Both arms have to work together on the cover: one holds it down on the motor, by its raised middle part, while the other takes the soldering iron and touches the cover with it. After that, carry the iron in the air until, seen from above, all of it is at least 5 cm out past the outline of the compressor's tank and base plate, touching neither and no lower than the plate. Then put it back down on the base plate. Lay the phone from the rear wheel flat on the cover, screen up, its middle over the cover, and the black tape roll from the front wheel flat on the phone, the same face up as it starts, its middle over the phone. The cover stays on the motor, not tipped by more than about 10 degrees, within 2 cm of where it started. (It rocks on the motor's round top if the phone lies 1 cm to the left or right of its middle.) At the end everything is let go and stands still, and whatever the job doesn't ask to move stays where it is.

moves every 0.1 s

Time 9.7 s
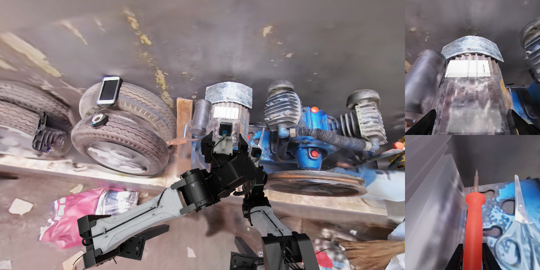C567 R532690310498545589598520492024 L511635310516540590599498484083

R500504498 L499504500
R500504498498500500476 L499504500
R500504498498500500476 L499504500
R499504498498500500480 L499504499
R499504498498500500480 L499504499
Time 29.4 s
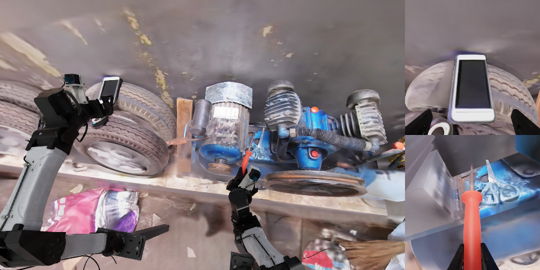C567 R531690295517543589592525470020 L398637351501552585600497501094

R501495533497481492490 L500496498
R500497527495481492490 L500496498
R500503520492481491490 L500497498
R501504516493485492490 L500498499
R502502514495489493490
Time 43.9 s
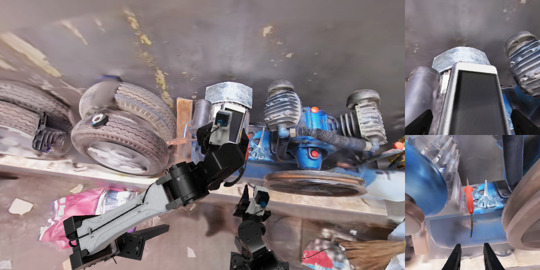C567 R532666273513540591597513481028 L512626312530539587595492471094

L499506500
L500513500498500504500
L500515500497500505500
L500514501498500505500
L500513500498500505500
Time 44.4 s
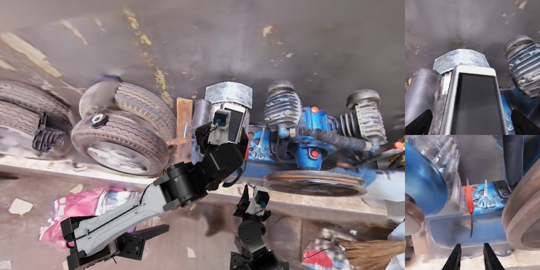C567 R532666273513540591597513481028 L512625312530538587595491471094

L501504499498500504500
L501495497498500503500
L501484496
L501476495
L500474489
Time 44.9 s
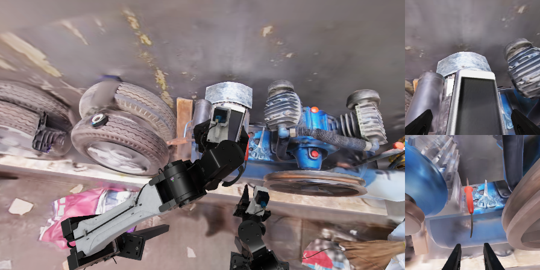C567 R532666273513540591597513481028 L511619311529539587596493471094

L500477484
L501480481
L500481481498500503500
L500491488498500503500
L499501493498499503500
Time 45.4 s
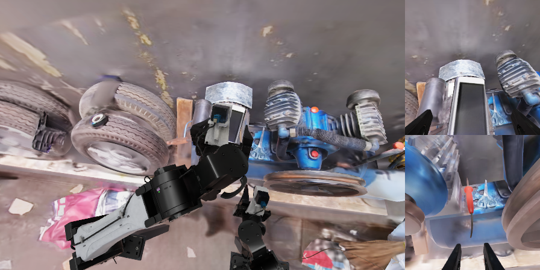C567 R532666273513540591597513481028 L511608306530538587595492470094

L500510497498499504500
L502508498
L504506499
L505505499
L504503499
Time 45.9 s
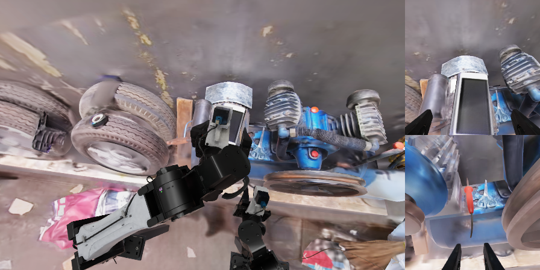C567 R532666273513540591597513481028 L511611305528541587596495471094

L502500499
L500497499
L500496500
L500496500
L500497500
hold
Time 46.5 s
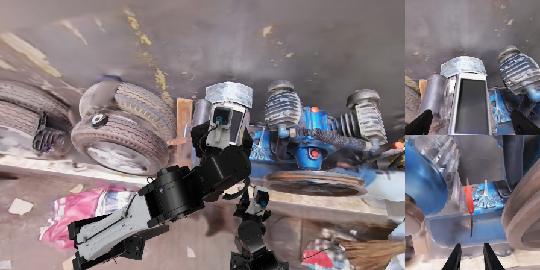C567 R532666273513540591597513481028 L511610305529540587596494471094

L500502500
L500502500
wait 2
L486500501
L471498502
L459491503
L451476505502500494500
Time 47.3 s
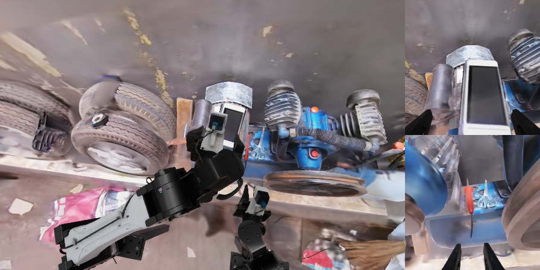C567 R532666273513540591597513481028 L504617305525545586596500472094

L449470508502499492500
L451478508501499494500
L469486505500500496500
L471495505499501499500
L468498505499501500500
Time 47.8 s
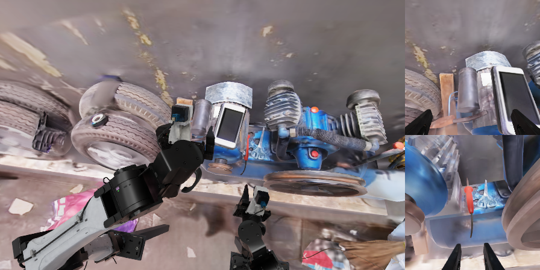C567 R532666273513540591597513481028 L488613307523545587597496477094

L457499506498500500500
L465491504
L465487503501501497500
L465491503500501498500
L458497505499501500500
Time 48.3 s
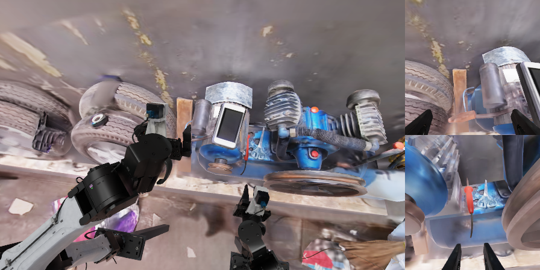C567 R532666273513540591597513481028 L472614310518548586598497481094

L467494504
L468494502499502499500
L467494502499502499500
L459498504499501499500
L468497502
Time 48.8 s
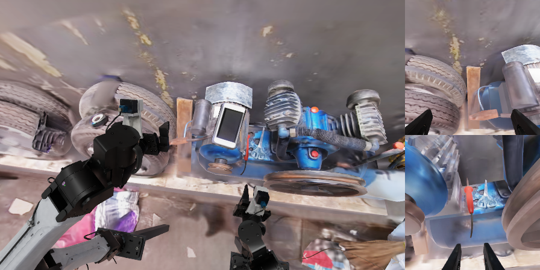C567 R532666273513540591597513481028 L458616313515550585599498484094

L470496501500502499500
L469496502500502499500
L461499504499501500500
L470497502
L472497501500503500500
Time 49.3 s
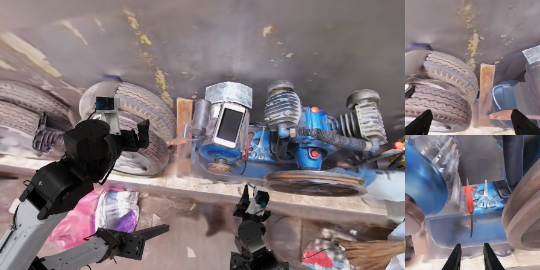C567 R532666273513540591597513481028 L442617315510553584599498489094

L471501502500503500500
L462504505499502500500
L473500503
L477498503501504498500
L475500504500504497500
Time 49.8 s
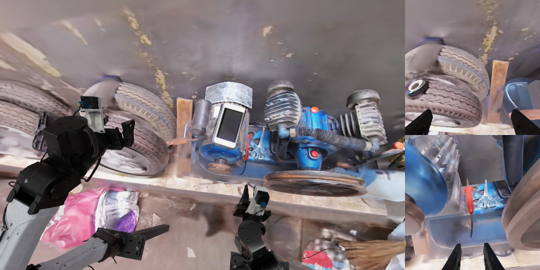C567 R532666273513540591597513481028 L428622317507557582600499492094

L466504506499503497500
L476500504500503497500
L480502503500504497500
L478503505500505496500
L468508507499503496500
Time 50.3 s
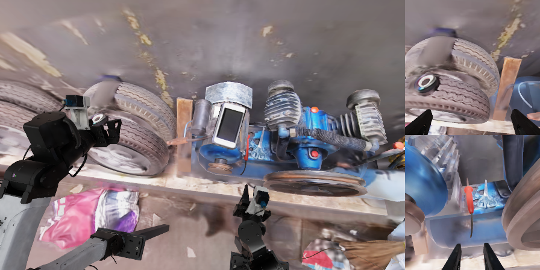C567 R532666273513540591597513481028 L414626320505561579600496497094

L477504506500503497500
L482506507500505497500
L480510510499505496500
L471516513498503496500
L478512510499503497500
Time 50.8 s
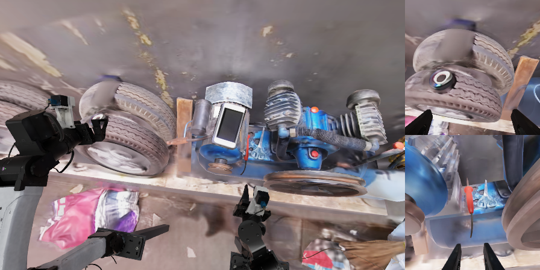C567 R532666273513540591597513481028 L401632323504565576600492501094

L481512510499504497500
L478510511500504497500
L469513513499502496500
L478509511500503497500
L481510512501504497500
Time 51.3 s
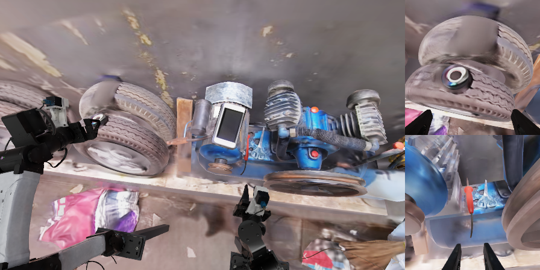C567 R532666273513540591597513481028 L389640326504570571599489505094

L483508513502505498500
L480510514502504498500
L484508512502503498500
L490506511504504499500
L494504510505504499500
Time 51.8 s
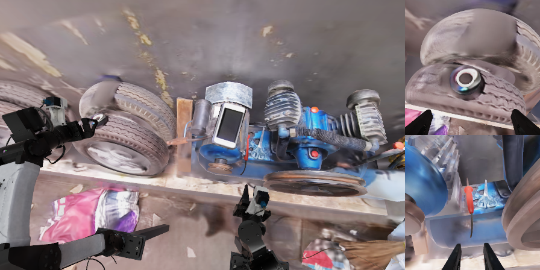C567 R532666273513540591597513481028 L383646329505571570599488506094

L495506510505504499500
L495507509504504499500
L496506508503504499500
L496503508504504499500
L497502507504503499500
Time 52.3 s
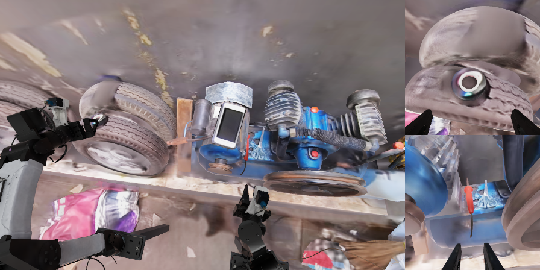C567 R532666273513540591597513481028 L381650331505571570599488505094

L497504506503503499500
L497504506503503499500
L497502505503503499500
L498500504503503499500
L499497503503503499500
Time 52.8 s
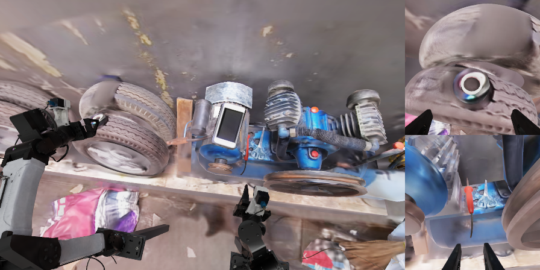C567 R532666273513540591597513481028 L380652332505571571599488505094

L500497503503503499500
L500497502503503498500
L500497502503503498500
L500498502502503499500
L501499501
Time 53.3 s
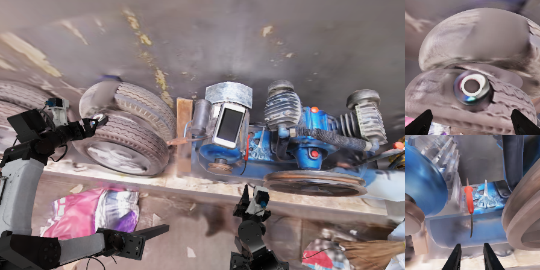C567 R532666273513540591597513481028 L379652333507569572599487503094

hold
hold
hold
hold
hold
L499508510501499498500
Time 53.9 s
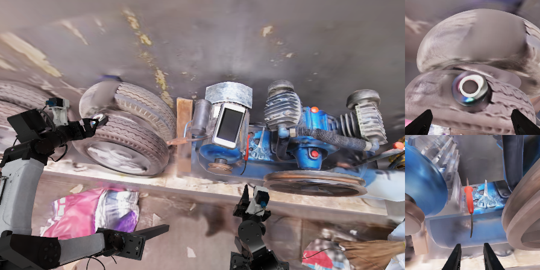C567 R532666273513540591597513481028 L380651333508568572599487501094

L499516519503498496500
L500522526504497494500
L501523528505497493500
L503516524506497495500
L504510520506498497500
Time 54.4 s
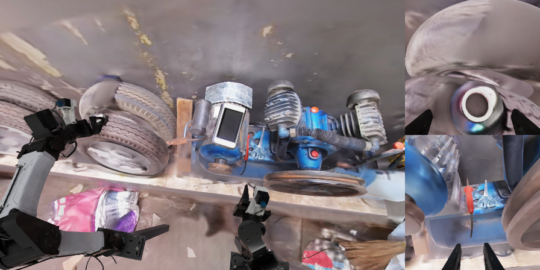C567 R532666273513540591597513481028 L378662340510567574598482504094

L506508515505499499500
L508509514504500499500
L507507510
L506504507
L505499504
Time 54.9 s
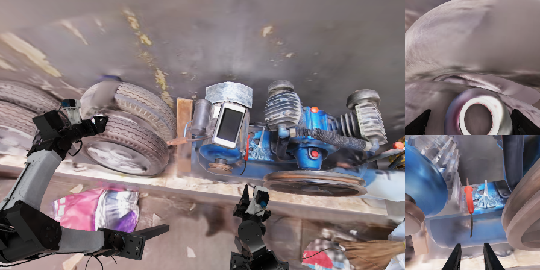C567 R532666273513540591597513481028 L379666343510565576598481503094

L505497503
L506498502
L506498502
L505499502500499499460
L502499501500499500460
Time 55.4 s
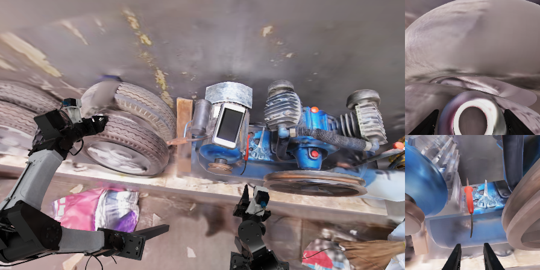C567 R532666273513540591597513480028 L380666344511564576598480503076

L500499500500499500469
L499499500500499501479
L499499500500499501479
L499499500500500501479
hold
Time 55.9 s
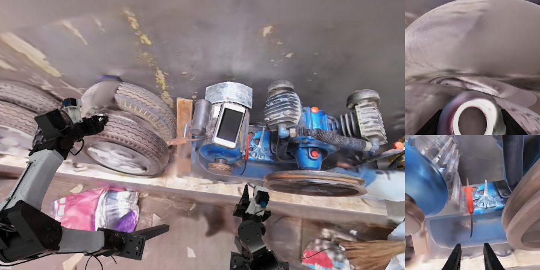C567 R532666273513540591597513480028 L380666344510564576598480504067

hold
L500484496
L500468493
L504455490
L507443487
L521435483504505502490
L535435478505509502490
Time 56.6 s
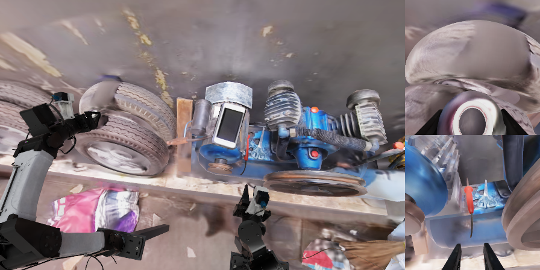C567 R532666273513540591597513480028 L383652341511564576598481502067

L547440475504513502490
L551443473504515502490
L552444473505515502490
L552445472505516502490
L554446471505516502490
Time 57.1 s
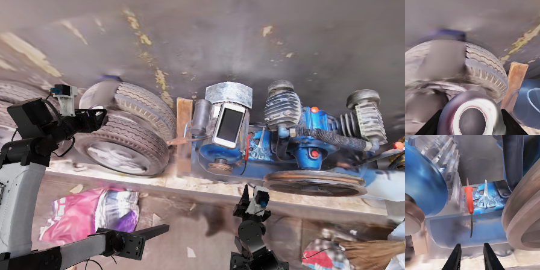C567 R532666273513540591597513480028 L403632334522560577597484484067

L555447472505516502490
L551457474505515502490
L544466477504513502490
L538473479504511503490
L537475482505511503490
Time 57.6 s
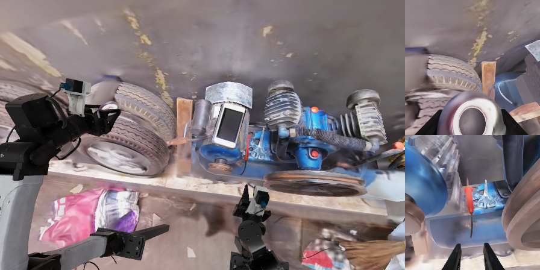C567 R532666273513540591597513480028 L424620327536557574593486465067

L539475483506511503490
L539474484507511503490
L525477488507507502490
L525479490507507502490
L528481490507508502490
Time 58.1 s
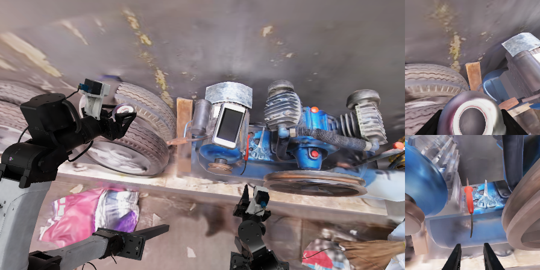C567 R532666273513540591597513480028 L439617322544556570588490453067

L538479489508511502490
L530479492508509501490
L529481495508508501490
L532484497508508502490
L541484497509510502490
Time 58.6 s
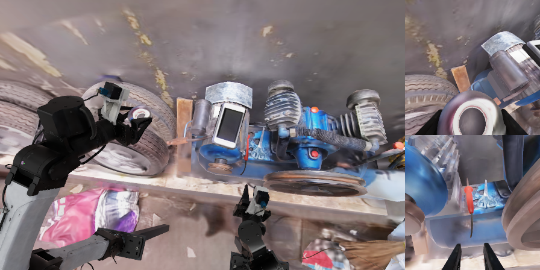C567 R532666273513540591597513480028 L453614318552555566581493442067

L531484499508508501490
L530484501508508501490
L533484501509508500490
L542484499509510500490
L533486500508508500490
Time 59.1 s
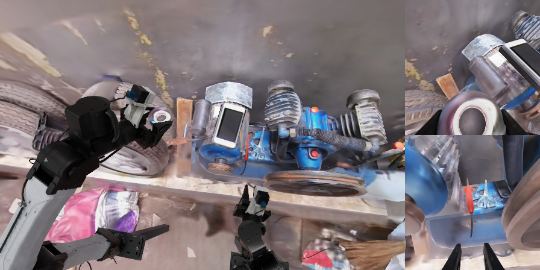C567 R532666273513540591597513480028 L468614315559553561573497431067

L531486503507504500490
L533485503507501499490
L539486502506501498490
L543489502505500498490
L541491505504498497490
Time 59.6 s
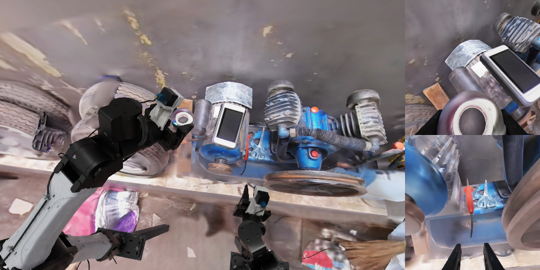C567 R532666273513540591597513480028 L484614314561553559569501427067

L539491507504497497490
L540491507504496497490
L540491507503496497490
L537491507503496496490
L524493506502497497490
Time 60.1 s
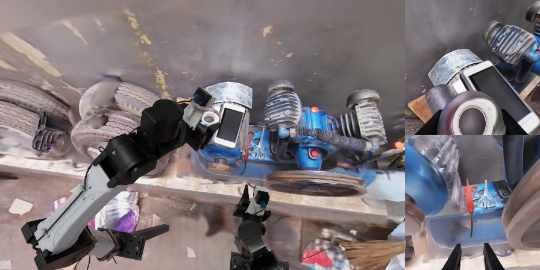C567 R532666273513540591597513480028 L502616314561552559569502427067

L518494505502497498490
L516493505502497498490
L518492503502498498490
L516496502
L513498502
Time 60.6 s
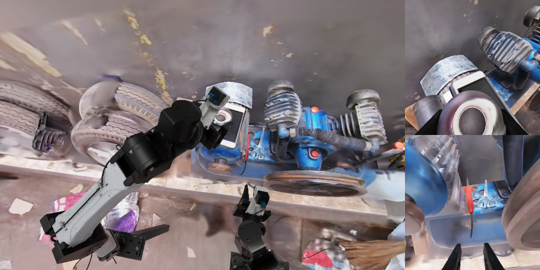C567 R532666273513540591597513480028 L509615315562550561569502428067

L509499503
L508498502
L508497502
L509497501
L508497501
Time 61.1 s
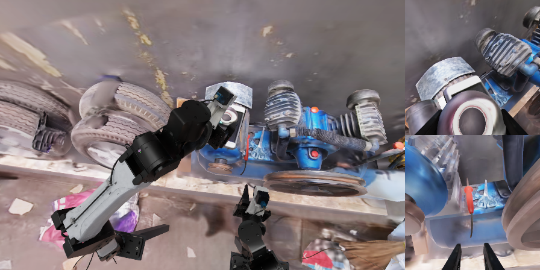C567 R532666273513540591597513480028 L513616315561550561570502428067

L505498501
L502498502
L500497502
L500496502
L500496502
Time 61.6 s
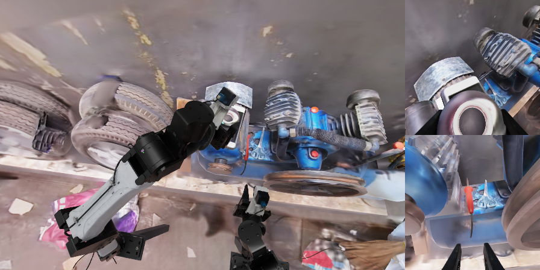C567 R532666273513540591597513480028 L514616315561550561570502429067

L500496502
L500497502
hold
hold
hold
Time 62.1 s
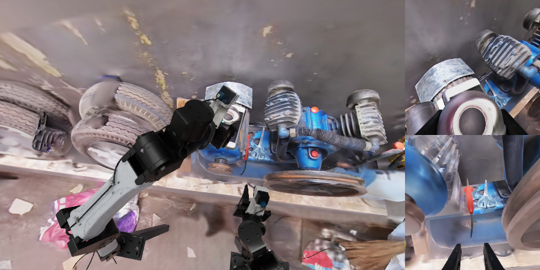C567 R532666273513540591597513480028 L514615315561550562570502429067

hold
hold
hold
L500509501
L499519501
L499523501
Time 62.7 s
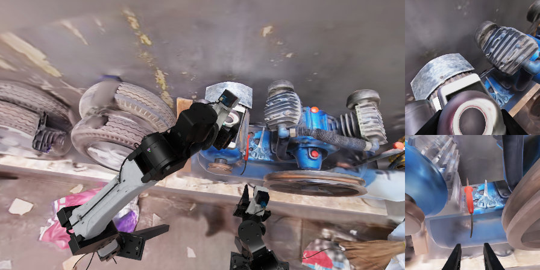C567 R532666273513540591597513480028 L514623316559554560570502429067

L497512500502500497490
L496494500505499494490
L495497499503499496490
L496497499502500498490
L496498499
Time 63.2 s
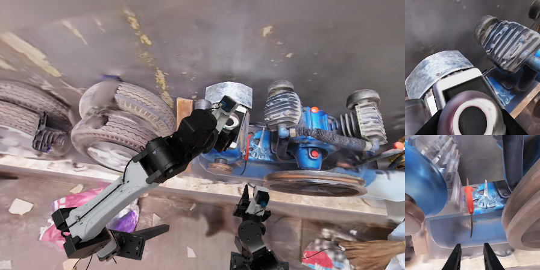C567 R532666273513540591597513480028 L515625316560551562571502429067

L495498499
L495498498
L495498498
L494498498
L495498498501500500524
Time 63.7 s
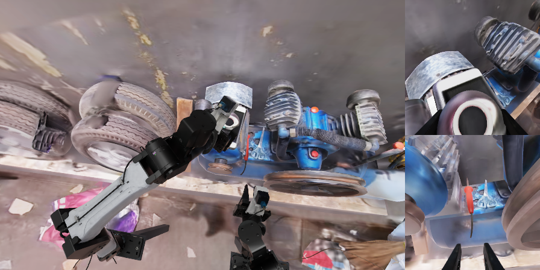C567 R532666273513540591597513480028 L515625316561550562571502429067

L496498497500500500524
L498498498500500500520
L498496499
L498496499
L499497499
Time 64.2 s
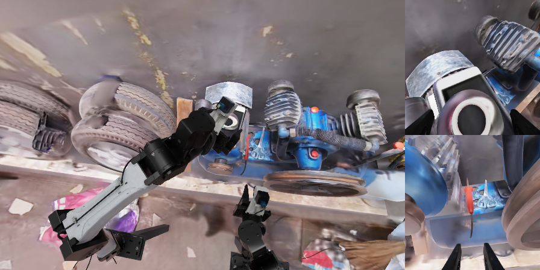C567 R532666273513540591597513480028 L514625316561550562571502429090

L499498499
hold
hold
L500492498
L500482497
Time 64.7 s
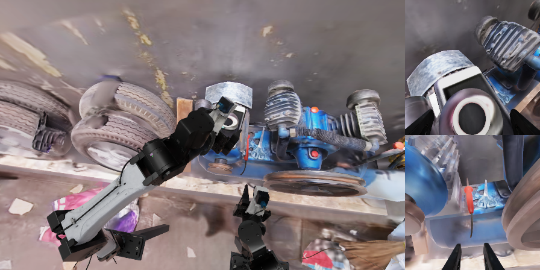C567 R532666273513540591597513480028 L513624315561550562571502429090

L499471494
L501468492
L503480488
L505492484496500505500
L495502480495500506500
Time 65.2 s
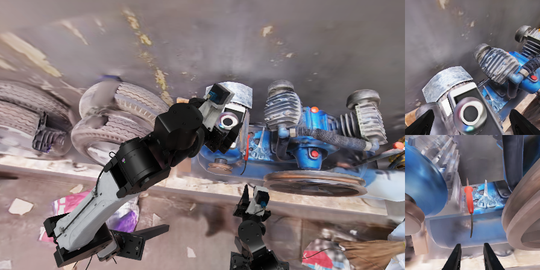C567 R532666273513540591597513480028 L511604310563543564571502429090

L484506478494500507500
L484510484495499506500
L476500483497499503500
L473495481
L471495480
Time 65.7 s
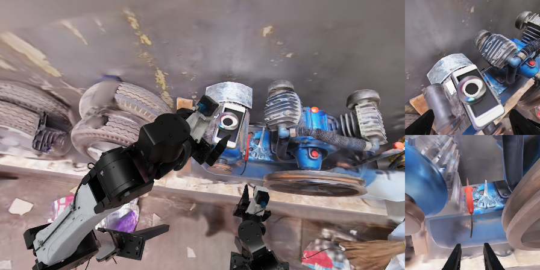C567 R532666273513540591597513480028 L502605303560550562571503429090

L481494487
L485495491
L490500494
L491505495
L492502495
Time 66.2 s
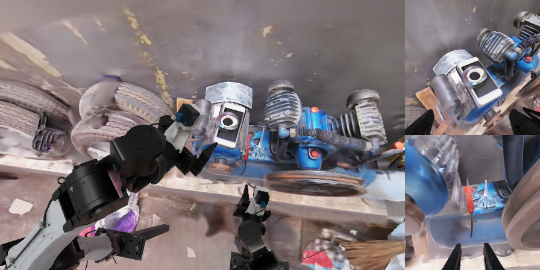C567 R532666273513540591597513480028 L495603297560550562571503429090

L492499495
L493499496
L494501497
L495502498
L495503498
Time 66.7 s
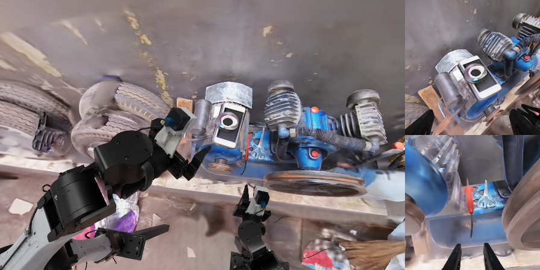C567 R532666273513540591597513480028 L492601295561548563571503429090

L496504499
L497505500
L500504501
L501505502
L502505503
L502505503
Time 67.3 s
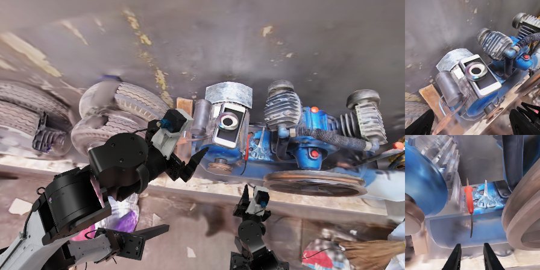C567 R532666273513540591597513480028 L490600294561548563571503429090

L502505503
L502505502
L502505501
L503504501
L502503501
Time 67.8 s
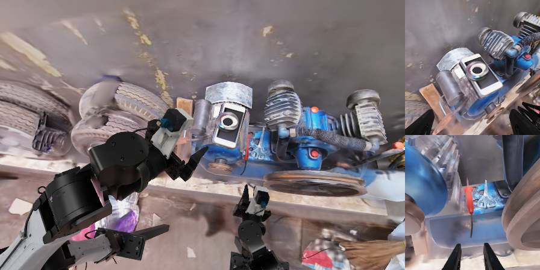C567 R532666273513540591597513480028 L490601295561549563571503430090

L502502501
L502502501
L502502501
L501502501
hold
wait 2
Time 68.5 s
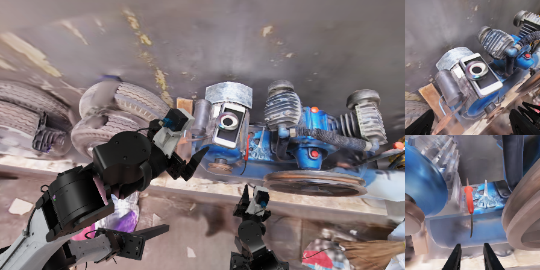C567 R532666273513540591597513480028 L490602295560550562571503429090

hold
hold
hold
hold
hold
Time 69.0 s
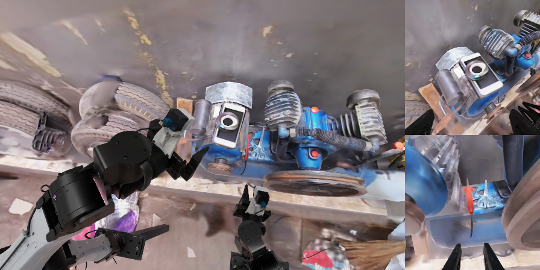C567 R532666273513540591597513480028 L490602295560550562571503430090

hold
hold
hold
L500498500
hold
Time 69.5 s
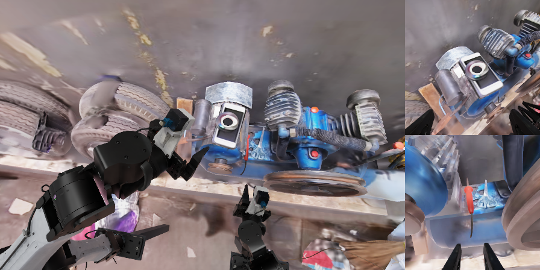C567 R532666273513540591597513480028 L490602295560550562571503430090

done
